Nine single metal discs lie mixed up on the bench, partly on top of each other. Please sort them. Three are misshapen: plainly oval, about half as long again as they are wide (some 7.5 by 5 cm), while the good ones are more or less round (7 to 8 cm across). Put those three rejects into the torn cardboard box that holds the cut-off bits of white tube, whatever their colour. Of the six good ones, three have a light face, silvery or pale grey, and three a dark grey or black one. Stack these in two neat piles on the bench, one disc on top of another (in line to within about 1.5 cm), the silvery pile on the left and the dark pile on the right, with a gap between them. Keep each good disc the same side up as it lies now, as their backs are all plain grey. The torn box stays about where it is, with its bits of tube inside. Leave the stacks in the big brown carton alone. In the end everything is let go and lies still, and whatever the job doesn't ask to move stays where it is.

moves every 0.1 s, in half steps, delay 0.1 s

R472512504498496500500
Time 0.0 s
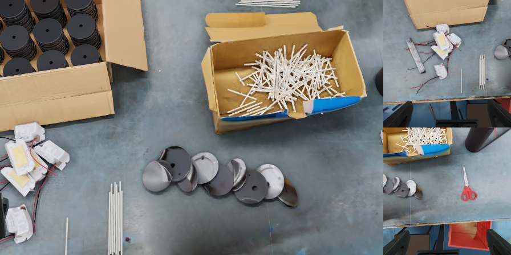C571 R590691293500588547600499503094 L413693284499589545600499505094

R445524510498492500500
R400544516494484500500
R376552522496480498500
R361554527496478496500
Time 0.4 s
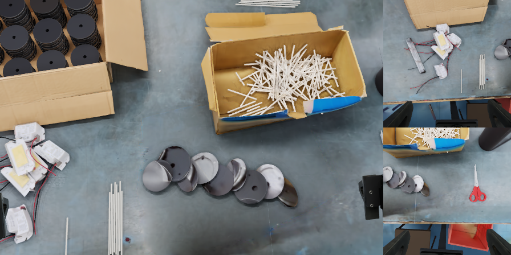C571 R578696294495590542599499514094 L413693284499589545600499505094

R361558533496478496500
R362562539495476494500
R360566539493472491500
R358566539493468491500
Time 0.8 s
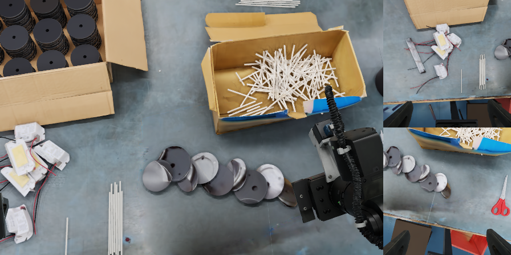C571 R553706297489593535594498534094 L413693284499589545600499505094

R357562536495464492500
R352552540499460492500
R348544542500456494500
R346544540501454492500
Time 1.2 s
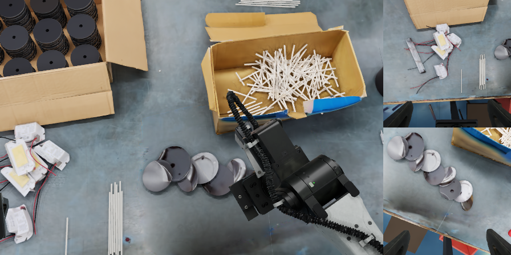C571 R529720301488596525584496554094 L413693284499589545600499505094

R347550536499452490500
R351562530497450488500
R358574524495450486500
R378594516493454483500
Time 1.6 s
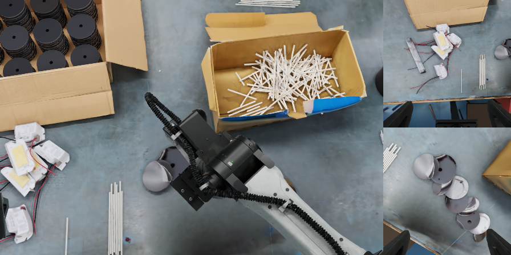C571 R502729308485597522568494573094 L413693284499589545600499505094

R395608511492456481500
R427616504490462481500
R450616504492466481500
R476602496491474483500
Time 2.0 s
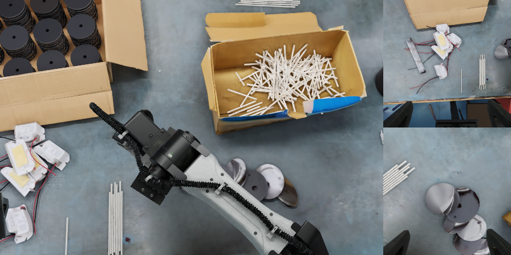C571 R483747313486597518552491585094 L413693284499589545600499505094

R486588497493478487500
R490562497497484492500
R488548499498488496500
R488532497498492498500
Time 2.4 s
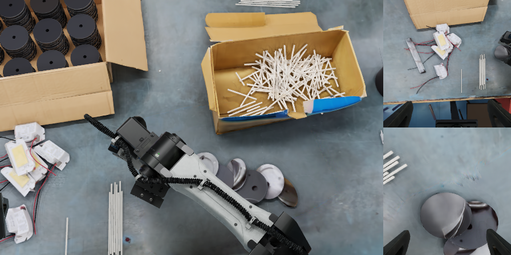C571 R481759314491599514544491589094 L413693284499589545600499505094

R492526495498494498500
R495522492496496498500
R497520492498496498500
R497520490496496496500
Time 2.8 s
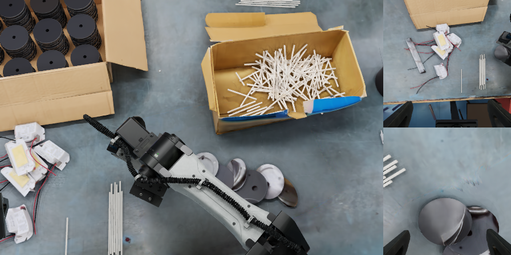C571 R480760315490598515544491590094 L413693284499589545600499505094

R499520490496496496500
R499516490496496496500
R501512492
R500504494
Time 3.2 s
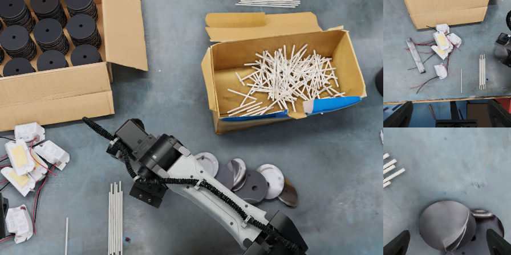C571 R480763314491599514542491590094 L413693284499589545600499505094

hold
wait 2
R498502504
R496506506
R500510504
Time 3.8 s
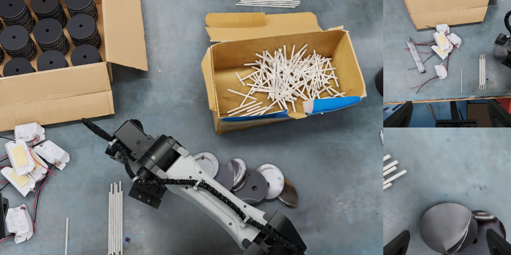C571 R479763314490598515542491590094 L413693284499589545600499505094

R506512498
R508510497
R508508497
R508508497
R508508497
R508508497
R508508497
R508508497
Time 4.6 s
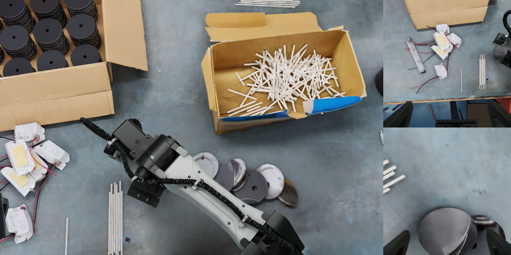C571 R479764315490598515542491590094 L413693284499589545600499505094

R506506497
R504500500
R502496502
R500494504
